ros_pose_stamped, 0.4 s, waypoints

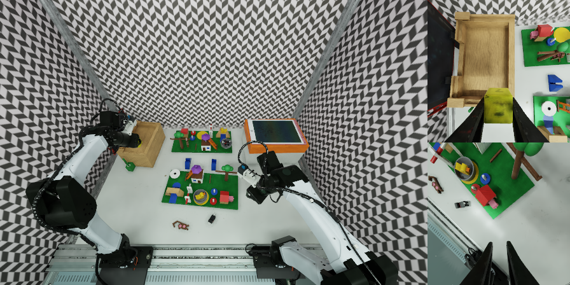R 206 -201 153, 15 31 -94, 70 -71 -12, 22. L 458 344 196, 55 -4 -83, -10 -99 -2, 36. Camera -47 -54 795, 64 1 -77, 0 -100 -1
right_pose: {position: {x: 0.2057, y: -0.2006, z: 0.1531}, orientation: {x: -0.915, y: -0.364, z: -0.130, w: 0.120}}
right_gripper: {position: 0.0216}
left_pose: {position: {x: 0.4582, y: 0.3436, z: 0.1962}, orientation: {x: 0.956, y: -0.051, z: 0.289, w: 0.003}}
left_gripper: {position: 0.0362}

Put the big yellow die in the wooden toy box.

right_pose: {position: {x: 0.2060, y: -0.2005, z: 0.1535}, orientation: {x: -0.912, y: -0.370, z: -0.128, w: 0.119}}
right_gripper: {position: 0.0213}
left_pose: {position: {x: 0.4751, y: 0.3554, z: 0.1851}, orientation: {x: 0.949, y: -0.061, z: 0.309, w: 0.009}}
left_gripper: {position: 0.0258}
